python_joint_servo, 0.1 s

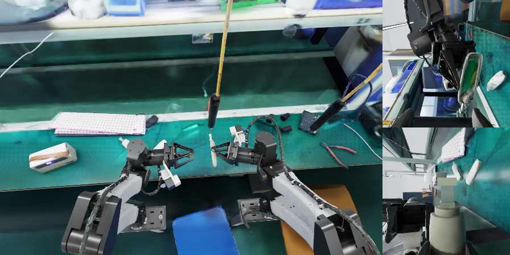R joints 14 52 13 14 -53 64, 203 -60 160, 33 91 -25, 1 -27 -96, 34. L joints -15 69 12 56 75 90, 177 35 202, 0 -100 -1, -2 1 -100, 57. Camera -87 49 895, 47 -3 -88, -7 -100 0
right.servo_j([0.249, 0.908, 0.222, 0.250, -0.928, 1.111])
right.gripper.move(0.034)
left.servo_j([-0.257, 1.208, 0.205, 0.982, 1.310, 1.569])
left.gripper.move(0.057)

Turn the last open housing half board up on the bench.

right.servo_j([0.347, 0.978, 0.198, 0.625, -0.852, 1.388])
right.gripper.move(0.031)
left.gripper.move(0.058)
